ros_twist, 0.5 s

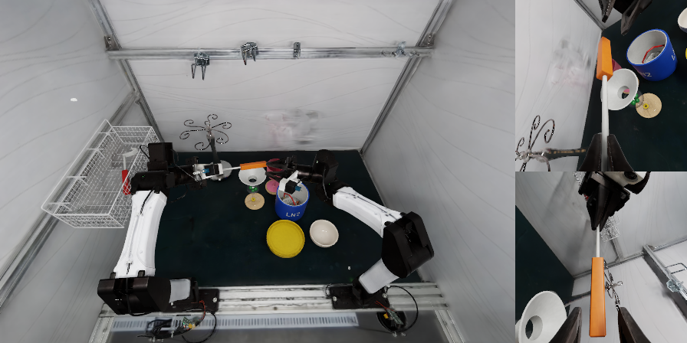R 344 16 329, 16 99 1, 35 -7 93, 35. L 328 199 345, 51 -73 -45, -75 -13 -65, 6. Camera -131 64 888, 64 -1 -77, -2 -100 0

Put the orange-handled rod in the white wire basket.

right_twist: {linear: {x: -0.001, y: 0.000, z: 0.002}, angular: {x: 0.00, y: -0.01, z: 0.00}}
right_gripper: {position: 0.036}
left_twist: {linear: {x: -0.022, y: 0.095, z: 0.051}, angular: {x: 0.07, y: -0.04, z: 0.31}}
left_gripper: {position: 0.000}
